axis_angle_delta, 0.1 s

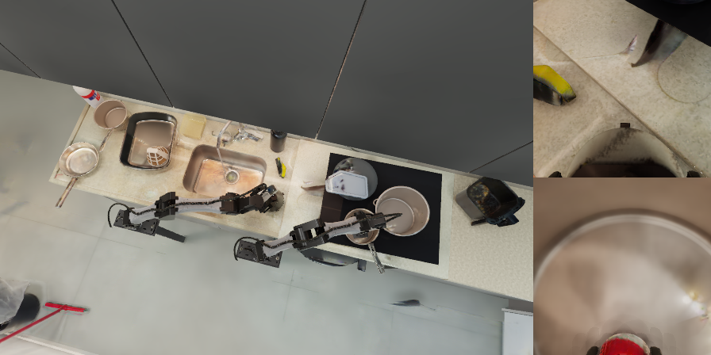R 228 -740 40, 12 -22 -97, -95 -30 -5, 29. L 263 -306 123, 58 -58 -58, -71 -70 -1, 71. Camera -70 -366 1477, 29 7 -95, 24 -97 0

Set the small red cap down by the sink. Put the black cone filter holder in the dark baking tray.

right position: 0.0 0.2 5.7; rotation: -0.79 -0.61 -0.01 1.6; gripper: 0.0
left position: 0.0 0.2 2.4; rotation: -0.12 -0.19 0.97 0.4; gripper: 3.1
